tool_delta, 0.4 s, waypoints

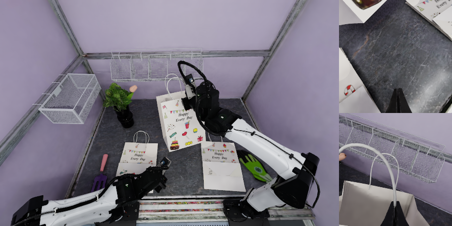R 78 415 478, -29 21 93, 91 -25 34, 2. L -32 707 200, 47 69 55, 74 2 -67, 0. Camera 793, 0 77 64, 100 0 0

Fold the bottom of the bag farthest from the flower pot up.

R419463522487454505498 L513516533501518497500
